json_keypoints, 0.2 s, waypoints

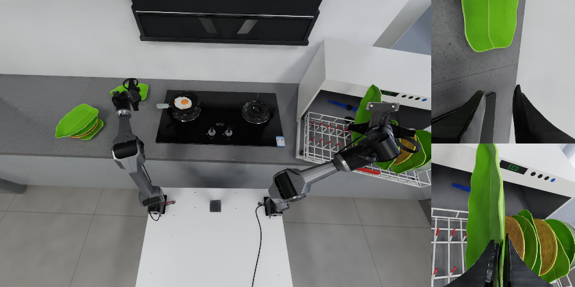R 188 -547 369, 67 -60 -44, -43 -79 44, 4. L 520 426 145, 78 9 -62, 62 0 78, 26. Camera -177 6 865, 48 0 -88, 1 -100 1
{"right": {"points": [107.6, -474.8, 421.0, 192.7, -537.7, 363.2, 182.3, -557.0, 373.9]}, "left": {"points": [426.2, 415.3, 219.7, 534.2, 425.9, 163.6, 505.4, 425.7, 127.3]}}

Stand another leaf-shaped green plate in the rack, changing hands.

{"right": {"points": [109.2, -520.0, 402.0, 190.2, -583.5, 339.5, 182.3, -599.4, 348.6]}, "left": {"points": [435.2, 443.7, 187.7, 543.0, 458.0, 132.0, 514.6, 455.1, 95.5]}}
